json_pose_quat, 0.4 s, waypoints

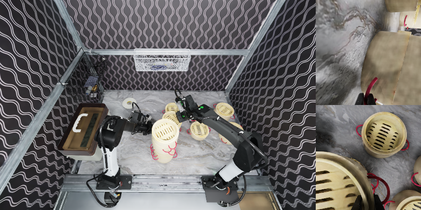R 361 -87 176, 48 24 -84, 43 -90 -1, 15. L 332 64 27, 8 -88 -47, 7 -47 88, 6. Camera -115 57 895, 62 0 -79, 0 -100 0
{"right": {"position": [0.361, -0.087, 0.176], "rotation": [0.067, -0.937, -0.208, -0.273], "gripper": 0.015}, "left": {"position": [0.332, 0.064, 0.027], "rotation": [0.513, 0.857, 0.051, 0.016], "gripper": 0.006}}

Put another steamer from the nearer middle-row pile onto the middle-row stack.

{"right": {"position": [0.366, -0.084, 0.171], "rotation": [0.063, -0.935, -0.197, -0.287], "gripper": 0.000}, "left": {"rotation": [0.513, 0.857, 0.046, 0.016], "gripper": 0.005}}
